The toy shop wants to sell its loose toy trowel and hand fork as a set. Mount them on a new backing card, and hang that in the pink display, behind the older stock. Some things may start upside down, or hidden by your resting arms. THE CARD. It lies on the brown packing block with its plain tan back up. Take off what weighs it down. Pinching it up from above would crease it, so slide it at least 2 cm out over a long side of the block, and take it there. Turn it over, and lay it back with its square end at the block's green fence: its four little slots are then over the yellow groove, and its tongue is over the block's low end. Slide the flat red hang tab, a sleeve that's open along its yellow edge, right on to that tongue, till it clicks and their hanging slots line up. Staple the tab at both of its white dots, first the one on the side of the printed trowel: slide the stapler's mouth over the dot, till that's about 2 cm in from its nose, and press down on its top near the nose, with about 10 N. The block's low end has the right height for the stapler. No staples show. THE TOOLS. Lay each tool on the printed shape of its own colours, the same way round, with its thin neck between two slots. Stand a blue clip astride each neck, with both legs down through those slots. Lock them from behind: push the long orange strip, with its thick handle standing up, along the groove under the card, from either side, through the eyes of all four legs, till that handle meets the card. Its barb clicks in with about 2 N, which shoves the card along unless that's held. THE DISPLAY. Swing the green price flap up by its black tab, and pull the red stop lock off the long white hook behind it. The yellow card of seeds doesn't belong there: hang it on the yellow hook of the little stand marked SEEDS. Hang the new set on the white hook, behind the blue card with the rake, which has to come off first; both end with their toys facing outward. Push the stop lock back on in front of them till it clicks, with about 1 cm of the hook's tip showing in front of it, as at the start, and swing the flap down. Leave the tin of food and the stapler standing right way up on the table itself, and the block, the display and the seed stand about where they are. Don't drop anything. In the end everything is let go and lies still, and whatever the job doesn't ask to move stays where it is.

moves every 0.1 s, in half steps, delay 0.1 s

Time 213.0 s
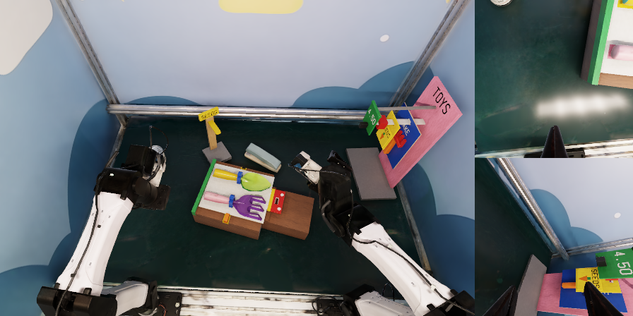C556 R568676369522529593542411518064 L440690343504596529599501485000

R609436554532518422500 L502462506518496495500
R595470559519516439500 L504476504512498497500
R563468565514508461500 L504490506
R536454566517498477500 L502500506
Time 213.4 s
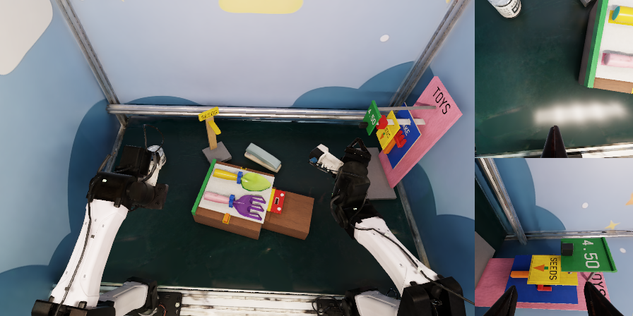C556 R588672378542511590507401508064 L440685342505593536599500487000

R507444550519490489500 L500502506
R494434532524488495500 L500502506
R491446517522488497500 L500502506
R493458512518490499500 L500502506
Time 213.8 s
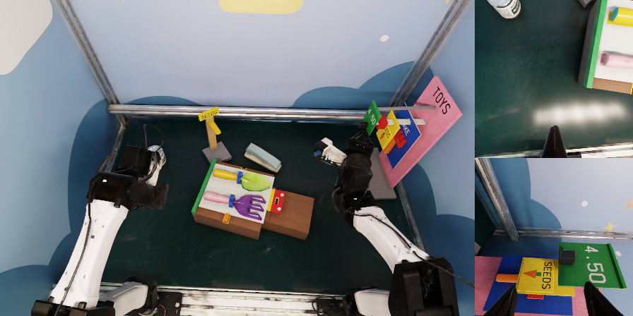C556 R592671383544507590501400508064 L440685343505593537599500487000

R493464512516490499500 L500502504
R493464510516492499500
R495468510514492499500
R494474506512494499500
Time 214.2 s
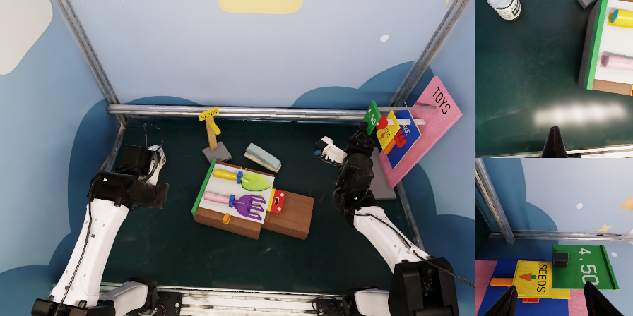C556 R591669384542504591500400505064 L440685343505593537599500487000

R498484504508496500500
R498492502
hold
hold
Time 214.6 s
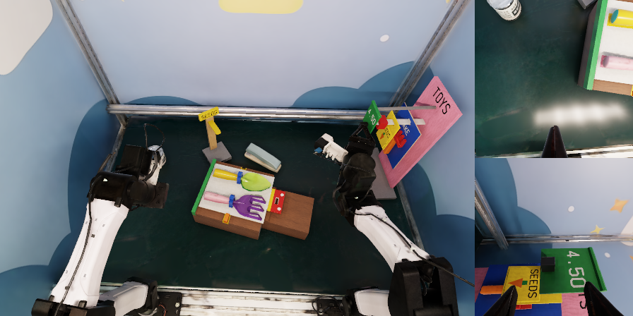C556 R591666385539500592499400500064 L440685343505593537599500487000

hold
hold
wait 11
R507504514498500500480
R513504527498500500480
